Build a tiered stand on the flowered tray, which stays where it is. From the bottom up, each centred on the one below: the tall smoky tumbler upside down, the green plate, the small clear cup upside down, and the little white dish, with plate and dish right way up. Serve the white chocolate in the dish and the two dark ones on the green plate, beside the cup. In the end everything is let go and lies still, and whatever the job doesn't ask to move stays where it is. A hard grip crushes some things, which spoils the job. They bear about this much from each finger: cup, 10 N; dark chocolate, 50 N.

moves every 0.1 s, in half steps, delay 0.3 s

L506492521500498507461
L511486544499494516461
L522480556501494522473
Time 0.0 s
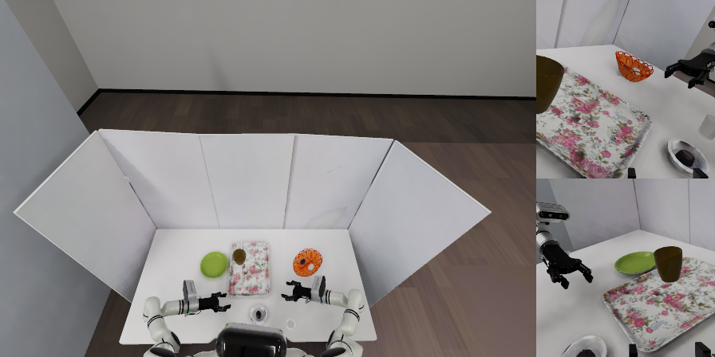C548 R531808350415544528540520589062e574752286 L464815339586544525542465416061e423754284

L526478561501494524492
L524480555502494519500
L522484559502494519500e516498508
L520488563500494523500e508496511
L515484559503494520500
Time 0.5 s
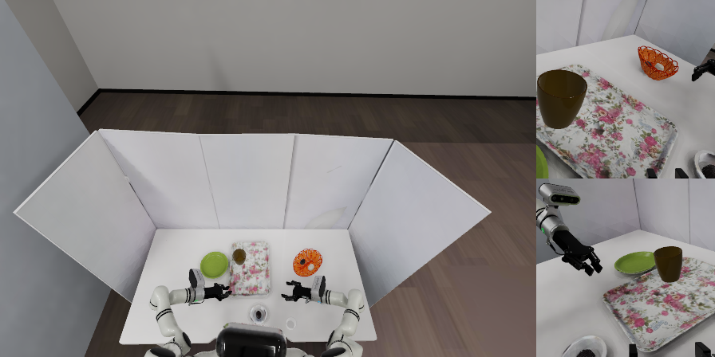C548 R531808350415544528540520589062e574752286 L466811351576557530553472420023e432755284

L513490560502494523500
L518496564501492524500
L520492560503496520500e498488527
L515498554502496519500e490486527
L504502552502494519500
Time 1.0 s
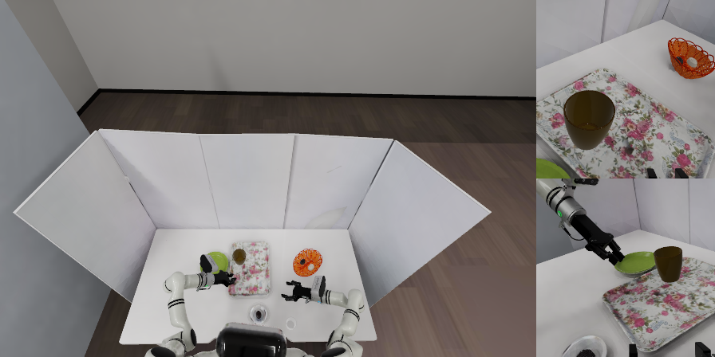C548 R531808350415544528540520589062e574752286 L470809366562571534563482424023e436754289

L506500548503496518500
L509500538501496514500
L506498525500498510500e482488519
L504498519502498509500e474490515
L496500521502496506500
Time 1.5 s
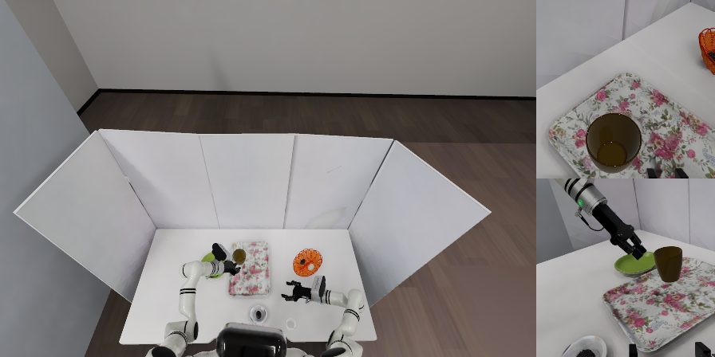C548 R531808350415544528540520589062e574752286 L473809378548579537568493427023e436751296

L497502520502498506500
L502500516499500506500
L502500513499500506500e484488515
L501498514e477488512
L496498515502498503500
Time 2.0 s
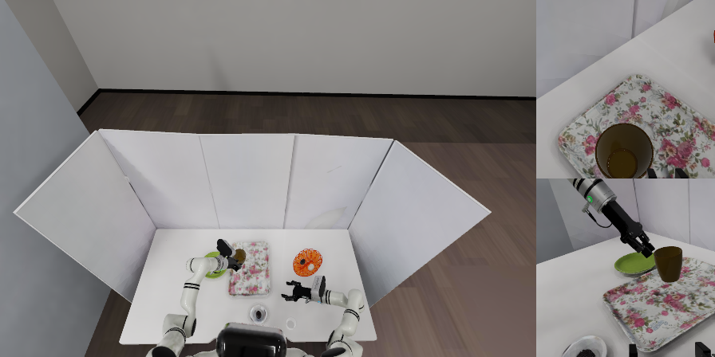C548 R531808350415544528540520589062e574752286 L474809383542582538570497428023e434748299

L498498514501496504500
L503500508
L504500505e489494506
Le487496502
L497498502
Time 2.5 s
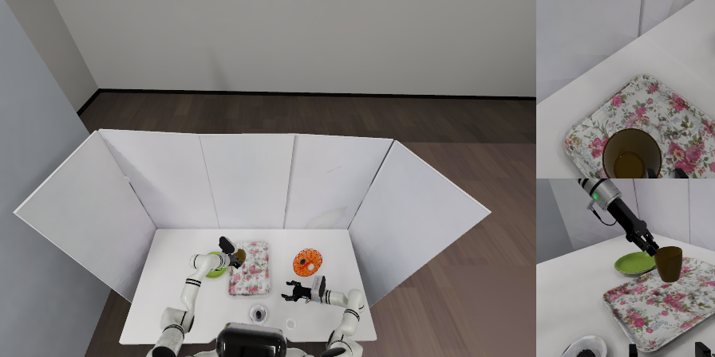C548 R531808350415544528540520589062e574752286 L475809386539584538571499430023e432746302

hold
hold
hold
hold
L509508508
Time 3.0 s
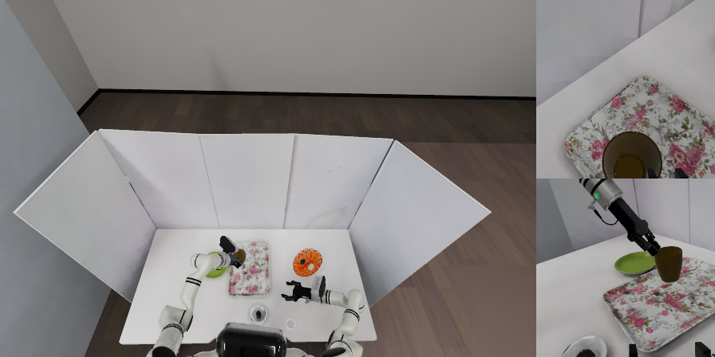C548 R531808350415544528540520589062e574752286 L475809386539584539571500430023e431745303

L520514517
L526518521
L524524519
L515528514e501486514
L514526512e498488514
L504518512
L504512509
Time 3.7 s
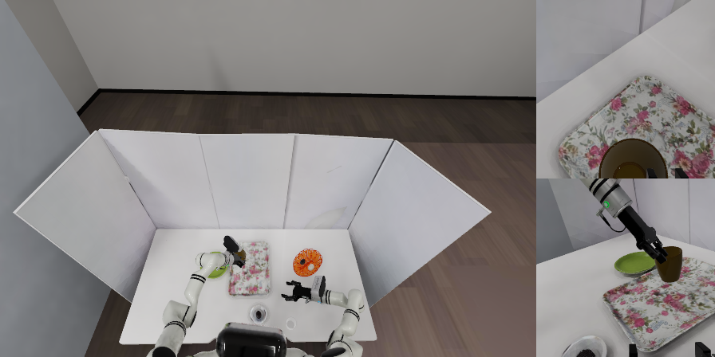C548 R531808350415544528540520589062e574752286 L479815389538584538571499429023e434743306

L505508506
L505506504
L505500504502500499478
L504498502502502499478
L501498502502500499489
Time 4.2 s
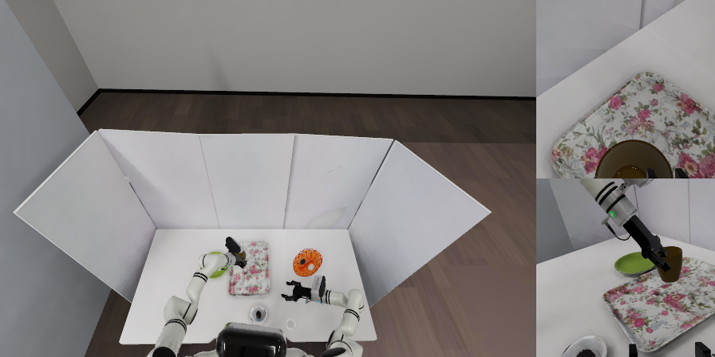C548 R531808350415544528540520589062e574752286 L480820391538584538571500429023e435741309

L501498502500500500495
L501500502500500500495
L501498502500500500495
L500494500
L500490500
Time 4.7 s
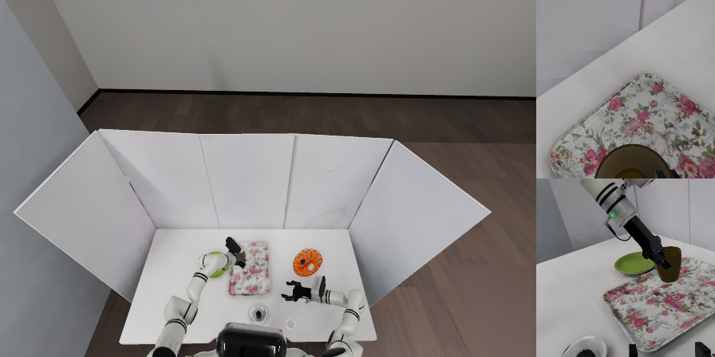C548 R531808350415544528540520589062e574752286 L480820391539584538571500429006e435741308

L497482500
L496472501e475494504
L497468502e474492505
L494470502
L496484501
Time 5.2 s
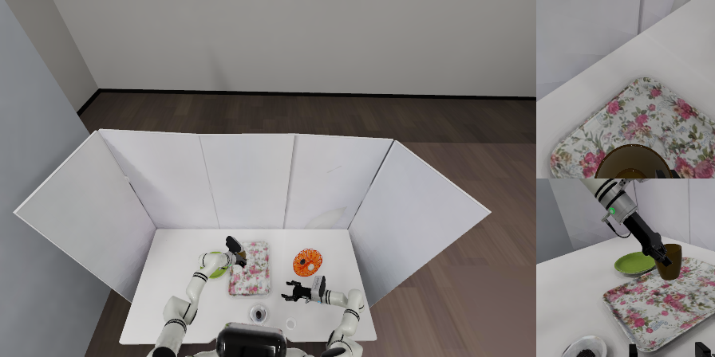C548 R531808350415544528540520589062e574752286 L481817391539584538571499429006e434741308

L496498498
L494502499
hold
hold
hold
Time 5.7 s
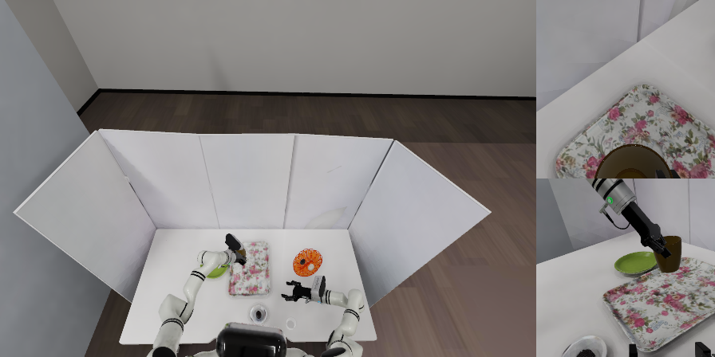C548 R531808350415544528540520589062e574752286 L481812391539583539571499429006e431740309

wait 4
R496494498494502505500 L505490494497498492495
R495488496488506511500 L508482487494494485495
R491480494482508516500 L509474478490488473495
R489474496479510518500 L508470471486486468495
R486472495478510521500 L507468470485486466495
R485474494478510521500 L510468470485486466495
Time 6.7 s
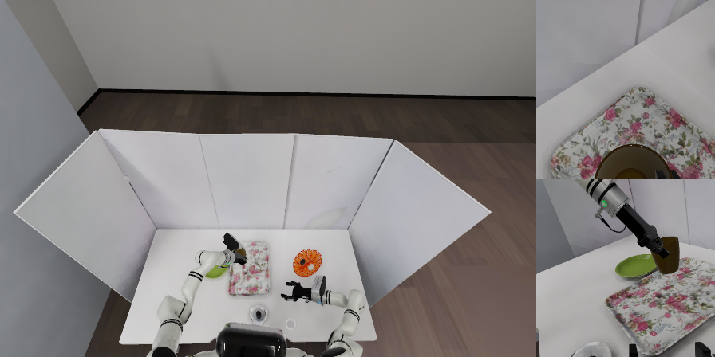C548 R531807349414542528541528587062e574752286 L482809389544582537572492431006e429740308

R486474491477510520500 L510468470485486466495
R487474492477512520500 L510468470485486466495e474514472
R487474492478512521500 L512466469485486466495e474514469
R486476491478510521500 L508466471485486466495
R486474491478510521500 L508466471485486466495
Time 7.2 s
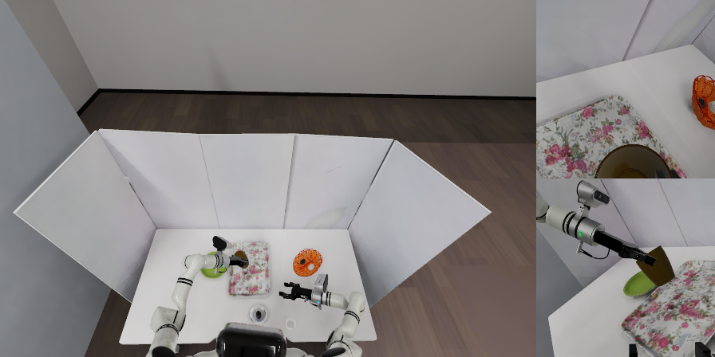C548 R528800348410532529542552574062e573753285 L484801382563570534573462443006e425745302

R487474492478510521500 L512468469485486466495
R487474492477510522500e492510476 L514466469485486464495
R487474492476512521500e491510472 L514466469485486464495
R489476496477512520500 L512466469484486465495e492518456
R487476492480512520500 L512464469485486466495e491518454
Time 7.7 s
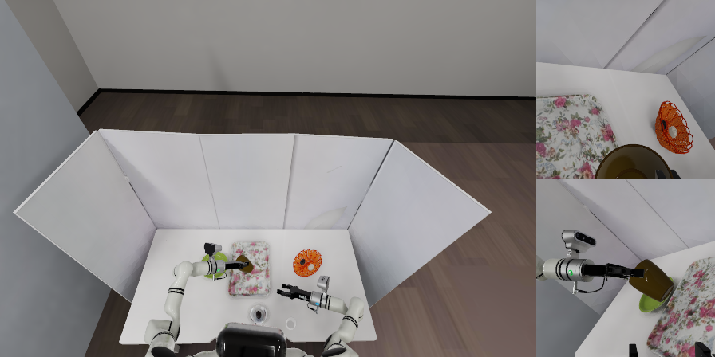C548 R524793346408521532537574557062e570755282 L487792375577554534564435458006e421749294

R486474491478512521500 L507464472485484466495
R486474491478512521500 L510466473486484465495
R487476492477510520500 L513466470485486464495
R487474492477510520500e482508466 L511464472484486465495e504514449
R487474492478512521500e483508460 L511462472485486466495e500510447
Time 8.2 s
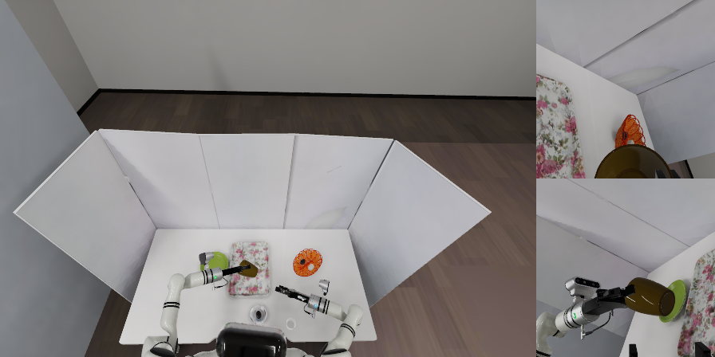C548 R521787344409512539527590535062e566758275 L490783367586534538545414475006e421754283

R491476494478514521500 L505464474486484465495
R488476494477512522500 L505466476485484464495
R487474492478512521500 L511464472484486465495
R495480496482512516500 L510468477488488471495e508502451
R500486497484510512500 L508474481489490476495e496500458
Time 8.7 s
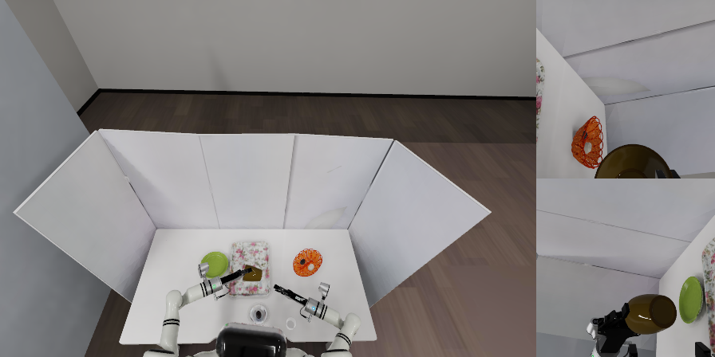C548 R518780343411504545511599513062e560759267 L492774360588513546519402491006e424757270

R500494500492506506500 L494488495493492488495
L493496500
L497498502
hold
hold
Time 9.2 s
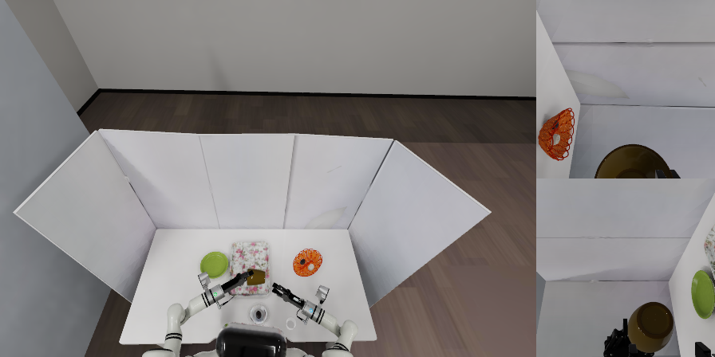C548 R516777342414500551500600500062e559759259 L494769355586501552501400500006e427758260

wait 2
R494498515
R484498529
R474498539497500500500
R474498539e518498514
R480496533e523498510
R488500524
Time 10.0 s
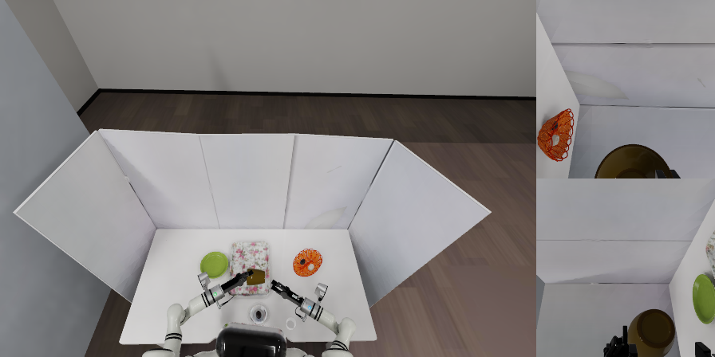C548 R514776346414501552501600500062e560760260 L494768355585500552500400500006e427758260

R484502515
R482502509
R482500506e518498497
R489500506e528496494
R501504504
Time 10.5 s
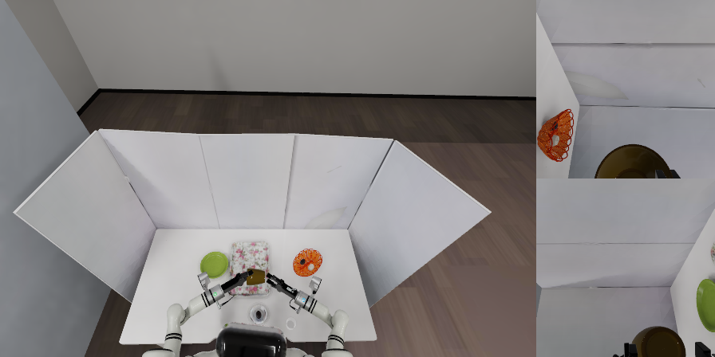C548 R509776352415501552501600499062e562759262 L494768355585500552500400500006e427758260

R498504504
R490502503
R490502503e522496496
R493502500499500498460e525496496
R507504502499500496460
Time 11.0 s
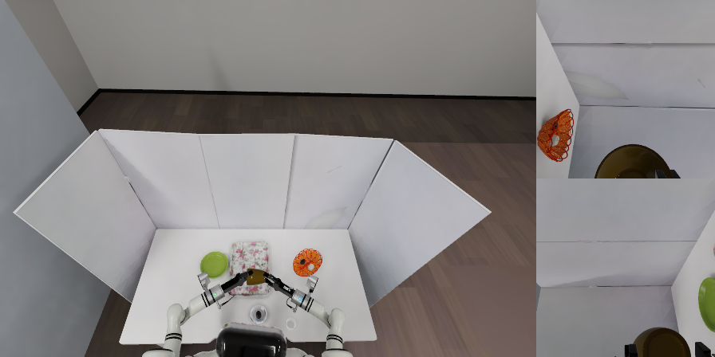C548 R506776353414501552501600499062e564759261 L494768355585500552500400500006e428758260

R508502504500502497460
R508504504499502498460
R506504505499502498460
R506504505
R505504504
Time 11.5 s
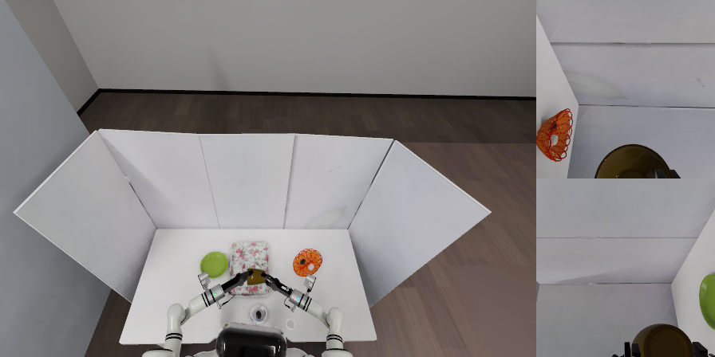C548 R504776352414501551501600499056e566759261 L494768355586500552500400500006e428758260

R505504504
R505502504
R505502504
R505502504
R505502504
R505502504
R505502504
R505502504
R505502504
R505502504
R505502504
R505502504 L498500501500500500516
R505502504 L498500501500500500516
L500500500500500500513
R491498492 L503498498
R492498493 L503498498
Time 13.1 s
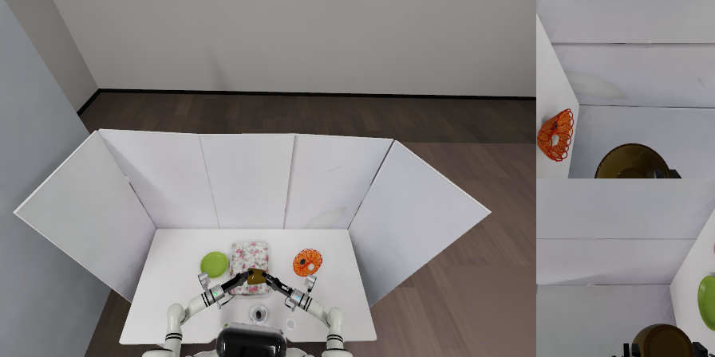C548 R505776353415503552502600499056e567758261 L494768355585500552500400500013e428758260

R495498496
R496498498
R502498499 L487502500
R504498499 L470502500
R510500503 L451502502
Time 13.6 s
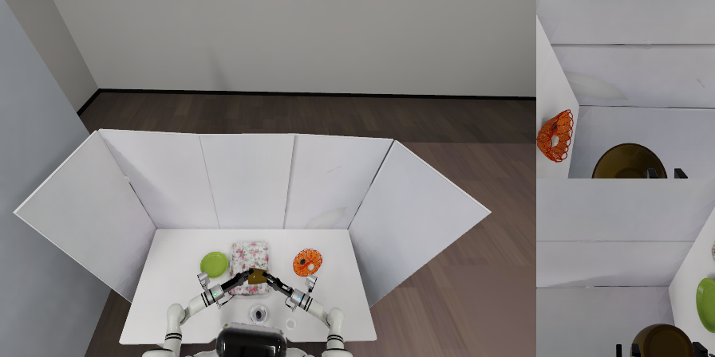C548 R505776353415503552502600499056e567758261 L494768355585500552500400500021e427758260

R512502503500498497490e536492505 L444504502e444486502
R504510509506494485490e548488517 L448516504496496505492e445484497
R502518519511490474490 L450528507492492509492
R492520523513488470490 L456534508492490509495
R485520524515486466490 L460538510492488509500
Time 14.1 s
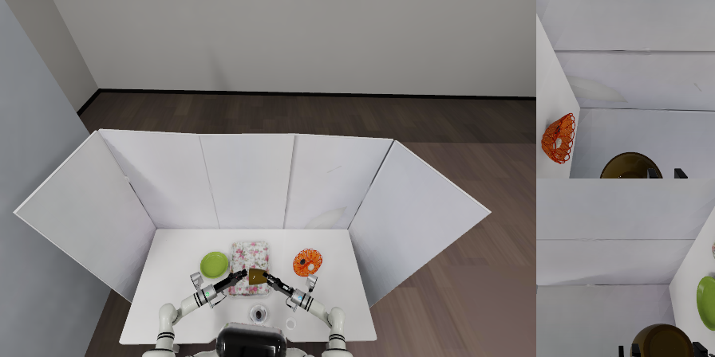C548 R506777353414504550504600499056e570758262 L485769355585501552500400501020e421757261

R484522525515484464490 L460540510490488510500
R485522526516484465490e534478552 L462540509490488510500e473488488
R486522525516484465490e531478552 L462540509490488510500e472488489
R490520527514486465490 L457538510490488510500
R487520530515486464490 L458538511490490510500
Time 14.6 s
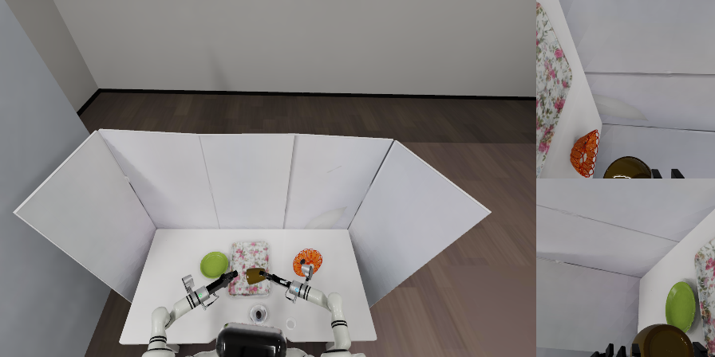C548 R503783358412523542530595512056e578754272 L475778358580511559507401509014e416755258

R485520526516484465490 L463540508490490510500
R486518528516484465490 L462540509490490510500
R486518528516486465490 L463538508492490509500
R486518528518486464490 L462538509492488509500
R486518528516484465490 L460540507490488510500
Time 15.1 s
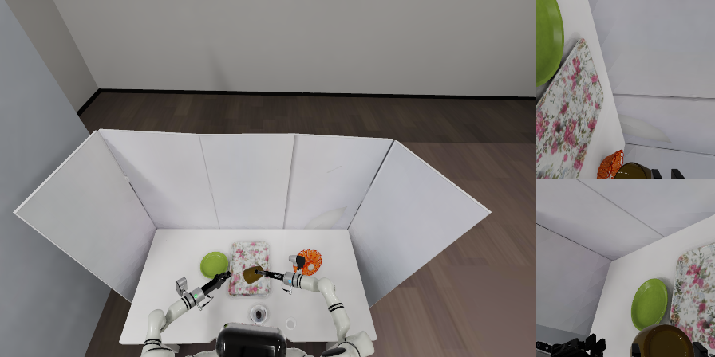C548 R499789364417545534554580527056e582749285 L465788360572523565514403519014e412753256

R486516531518484467490 L460540507490490510500
R486518531516484465490 L462538509490490510500
R486520528516484465490 L462538509490490510500
R486518531516484465490 L464538509490490510500
R486518528515484466490 L463538510490490510500
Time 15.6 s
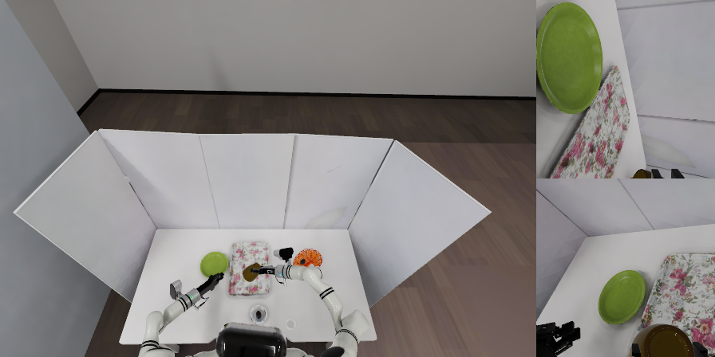C548 R496796370430564531570556544056e580743298 L456798362563534569519406529014e410752255

R480516527515484466490 L463538508493490510500
R479518526515484466490 L462538509493490510500
R479518526516484465490 L463538508489490508500e486494508
R478518527516484468490 L463536510490490510500
R478518527513484470490 L460536510491490512500
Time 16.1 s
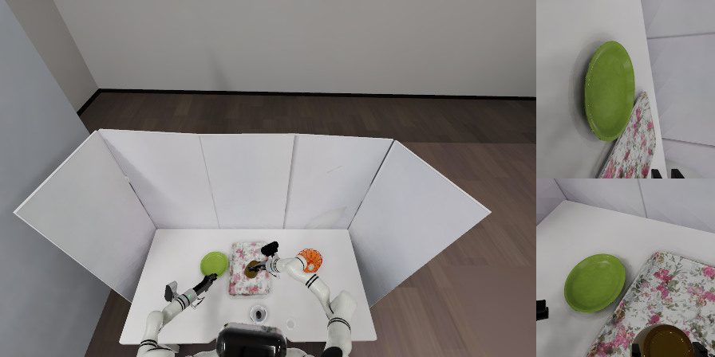C548 R493802376448580531577527559056e571735310 L446807364553545572523411539014e408751256

R477526530508490481490 L463536510490490510500
R474528529506494491490 L467532510493492510500
R479522518 L476520508496494508500
R480514510 L481518504496494505500
R486514508 L479518506496496505500
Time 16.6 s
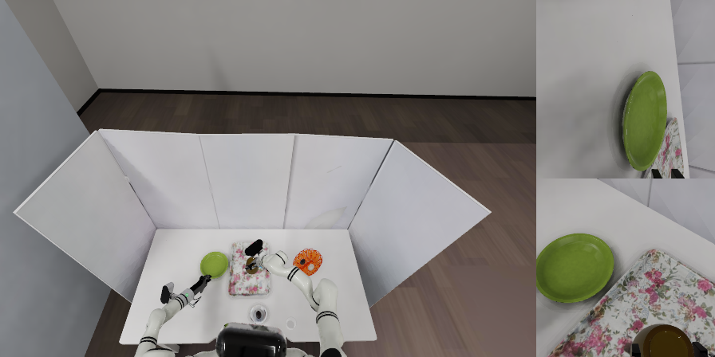C548 R490809383465587535573502568056e557730317 L437817367543555571525417550014e406750258

R492514506 L481518504495496504500
R489510506 L486514505496496505500
R492506506 L491510504
R494504502 L492506503500498503500
R494502502 L491506504
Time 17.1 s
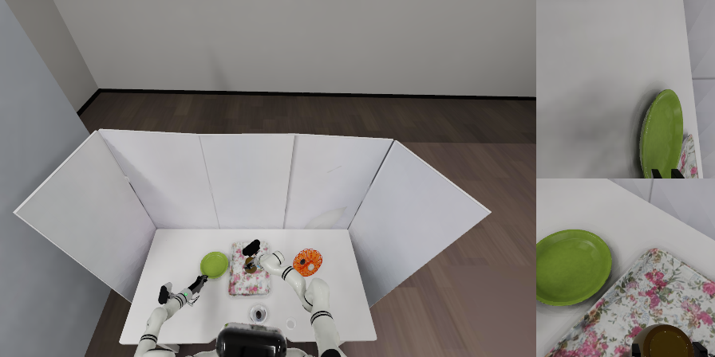C548 R488814386466587535573501569056e550730318 L432822368537560571526420554014e405750260

R497504502 L491506504497498502500
R497504502 L495506504
R496502501 L492504503501500504500
R496502501e499492506 L490506503
Re500490507 L495502504
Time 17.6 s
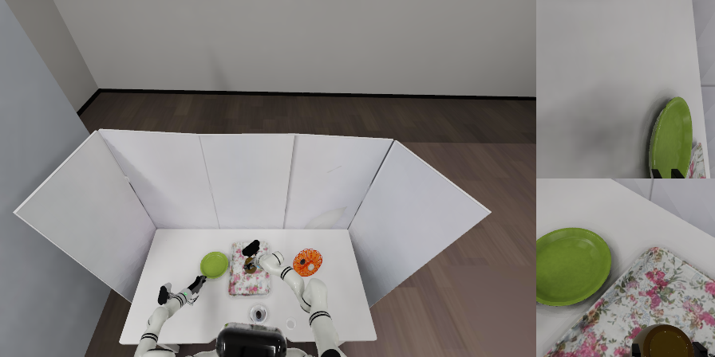C548 R487816386466587535573501569056e548730317 L430824368534562570526422557014e405750261

hold
L504498502
hold
hold
hold
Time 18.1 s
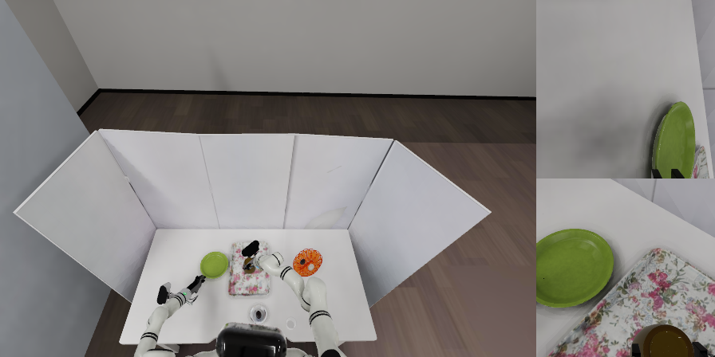C548 R486816386465587535572501569056e548729318 L429825368533563571527422557014e405750262

hold
R501500502502500499514 L503510508
R501500502502500499506 L506522515
R501500502500500500505 L514524522
L518520524
L516514521
L511510514
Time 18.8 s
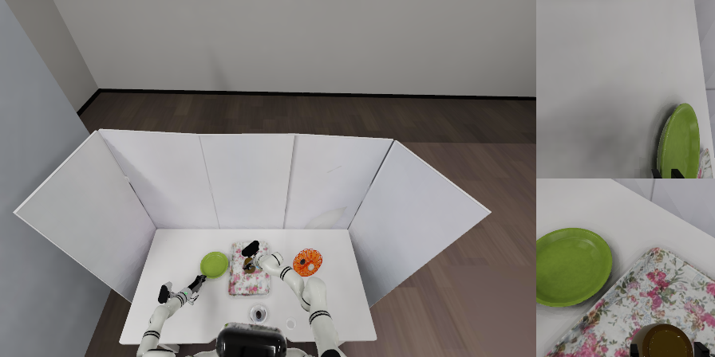C548 R487816386466587535573501569060e548729318 L429828370532563571527422556014e407751264

L506506511
L503504508
L502502503499500498487
L503500500499500498487
L500500500500500500495
